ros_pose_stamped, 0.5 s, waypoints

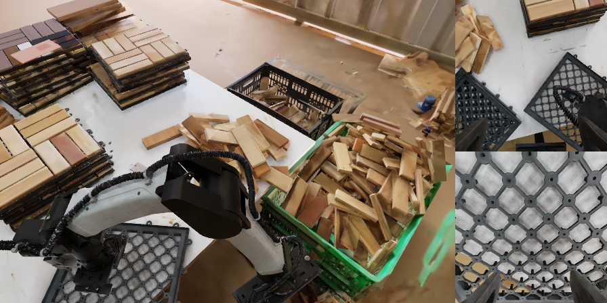R 209 83 64, 0 -1 -100, 78 -62 1, 72. L 275 266 303, 45 -3 -89, -2 -100 2, 94. Camera -124 -1 727, 55 -37 -74, -55 -83 0
right_pose: {position: {x: 0.2092, y: 0.0831, z: 0.0642}, orientation: {x: 0.901, y: 0.433, z: -0.002, w: 0.005}}
right_gripper: {position: 0.0722}
left_pose: {position: {x: 0.2746, y: 0.2655, z: 0.3034}, orientation: {x: 0.973, y: -0.006, z: 0.230, w: 0.014}}
left_gripper: {position: 0.0940}

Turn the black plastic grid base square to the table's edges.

right_pose: {position: {x: 0.2065, y: 0.0856, z: 0.0159}, orientation: {x: 0.897, y: 0.442, z: -0.002, w: 0.001}}
right_gripper: {position: 0.0723}
